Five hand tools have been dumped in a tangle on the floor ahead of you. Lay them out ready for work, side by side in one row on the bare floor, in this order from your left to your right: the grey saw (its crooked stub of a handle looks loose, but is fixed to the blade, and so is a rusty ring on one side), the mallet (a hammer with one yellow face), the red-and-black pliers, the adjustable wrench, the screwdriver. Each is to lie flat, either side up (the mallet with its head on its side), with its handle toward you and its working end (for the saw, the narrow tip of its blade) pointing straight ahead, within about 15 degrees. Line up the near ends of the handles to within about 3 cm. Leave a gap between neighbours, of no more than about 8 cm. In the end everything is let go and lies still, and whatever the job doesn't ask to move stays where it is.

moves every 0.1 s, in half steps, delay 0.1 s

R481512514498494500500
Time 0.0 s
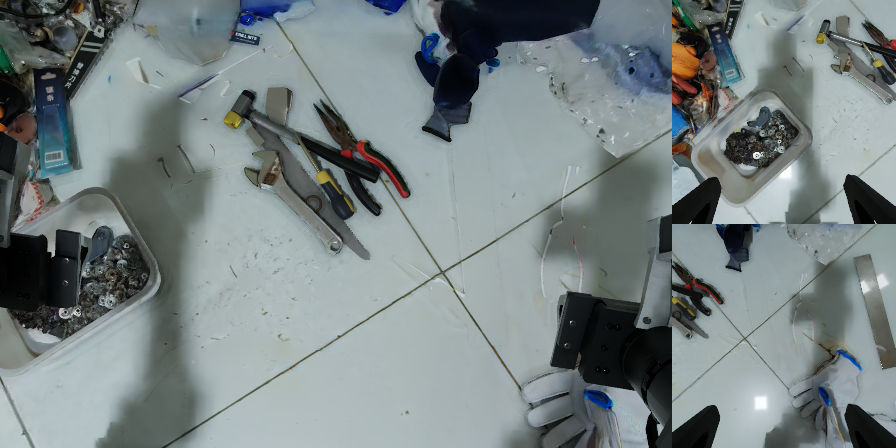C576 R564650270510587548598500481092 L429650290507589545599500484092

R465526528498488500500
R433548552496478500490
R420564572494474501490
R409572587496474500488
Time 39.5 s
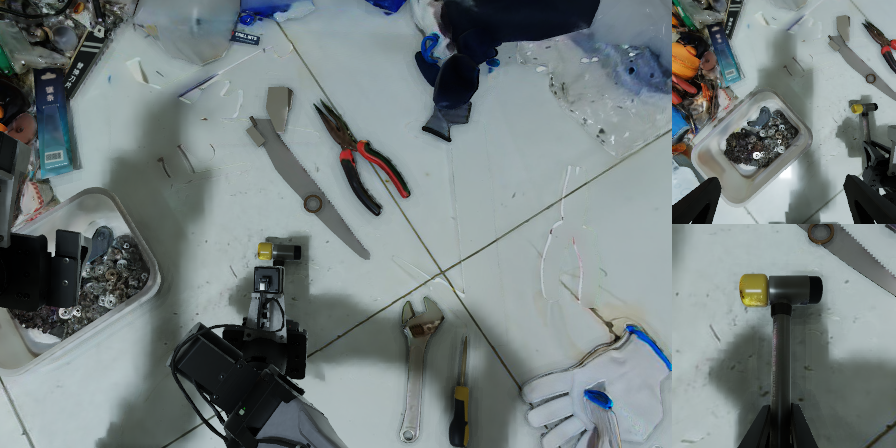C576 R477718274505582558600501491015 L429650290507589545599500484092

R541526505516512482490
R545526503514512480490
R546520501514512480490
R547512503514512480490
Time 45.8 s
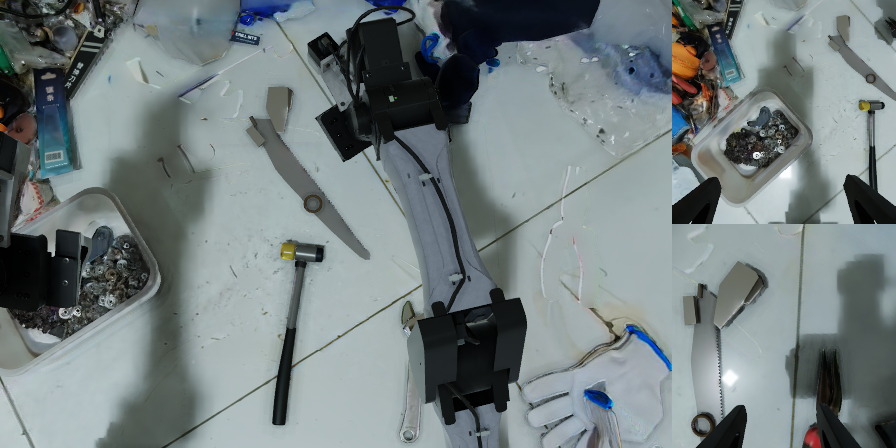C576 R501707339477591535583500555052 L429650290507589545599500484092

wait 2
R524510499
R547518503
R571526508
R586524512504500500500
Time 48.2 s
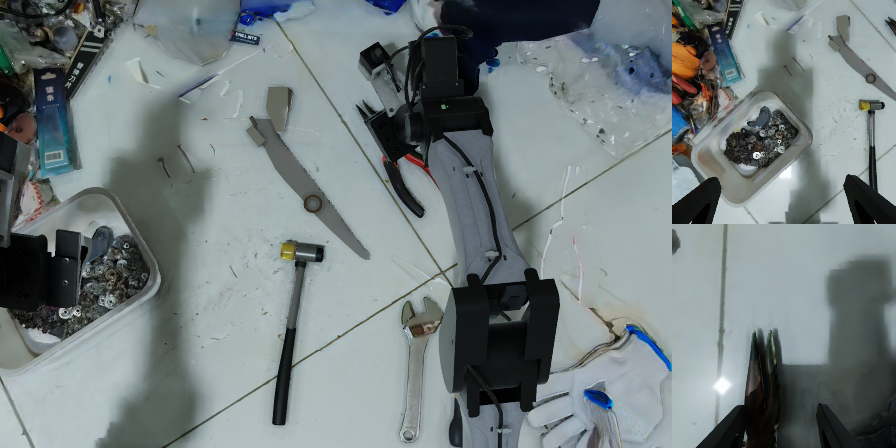C576 R517720344477589540585498553052 L429650290507589545599500484092

R493528477490498497500
R494528479490498497500
R493510489494498497500
R494492499500498498500
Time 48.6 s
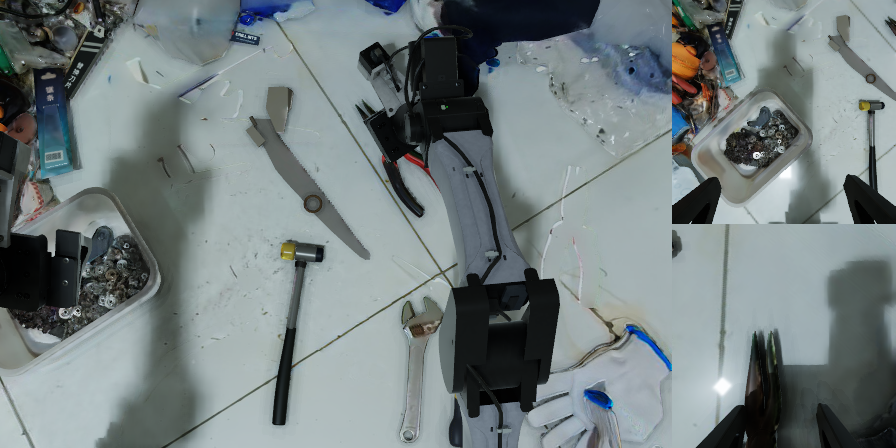C576 R517720344476589540584499554052 L429650290507589545599500484092

R490482503502498498505
R489474507504498498505
R489476491496500498507
R497478476488500497505
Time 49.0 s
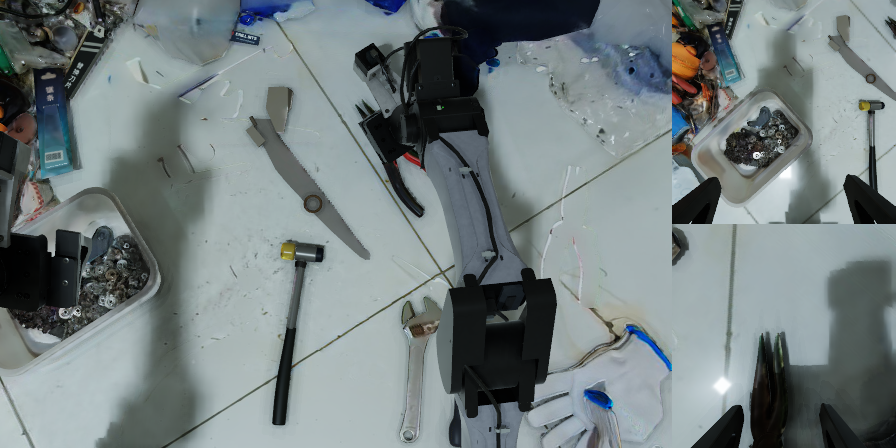C576 R515721344476589539584499555058 L429650290507589545599500484092

R506478481490502497500
R509476491494504497500
R508476499
R509476505
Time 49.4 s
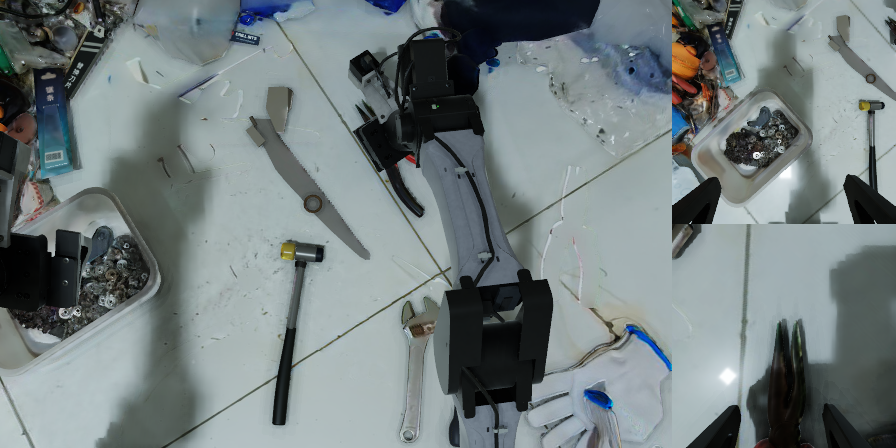C576 R514721340476591534583501556061 L429650290507589545599500484092

R507476507
R507476509
R507480507
R506488503
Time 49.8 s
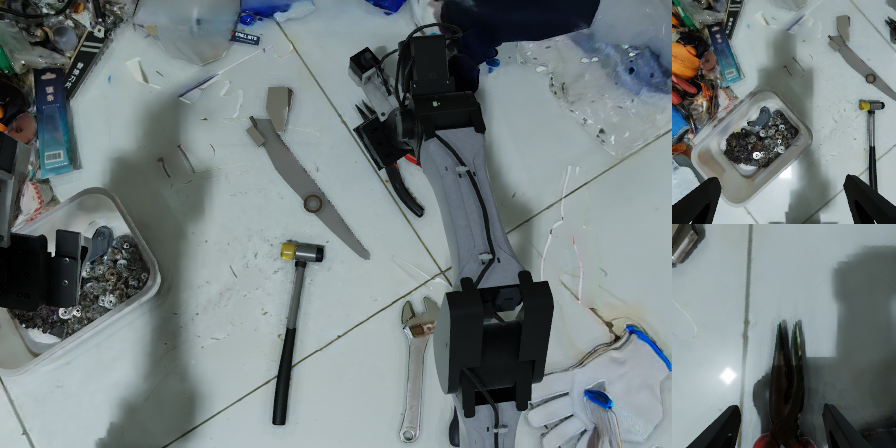C576 R514719341476591534583501556061 L429650290507589545599500484092

R508496499
R508498501
R504496502
R504496504
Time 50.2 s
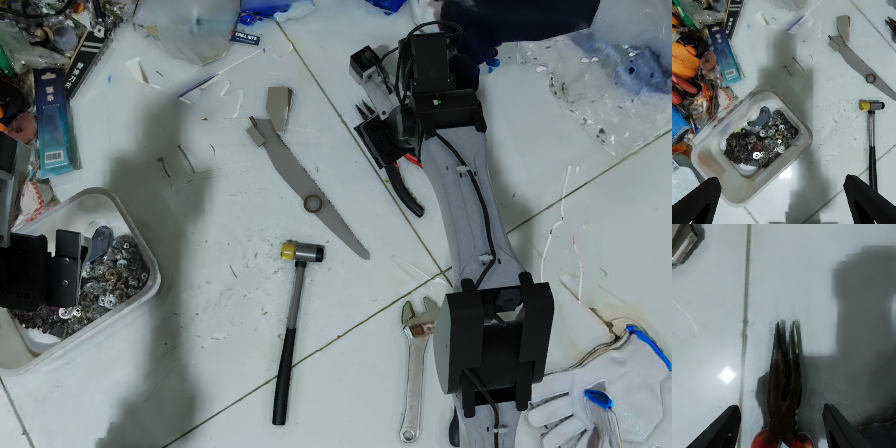C576 R515718340477591534583501555061 L429650290507589545599500484092

R502496504
R502496504
R500496504
R500498502
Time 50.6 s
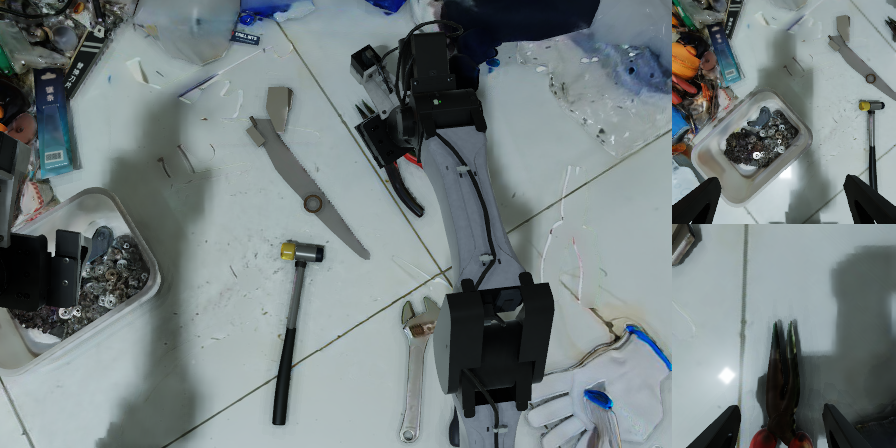C576 R515718341478591534584500555061 L429650290507589545599500484092

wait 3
R501508508506500501500
R500516516508500503500
R499524512508498501500
R497528506506498501500
